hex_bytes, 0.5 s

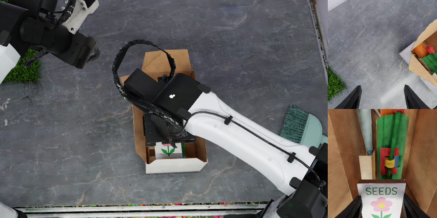R 46 712 208, 1 100 5, 99 -1 10, 61. L -146 614 381, 32 87 37, 83 -7 -56, 66. Camera 850, 5 93 36, 100 -5 0

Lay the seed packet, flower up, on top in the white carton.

7FB7FF8077FA7FF7FF6878008008008008008004CB
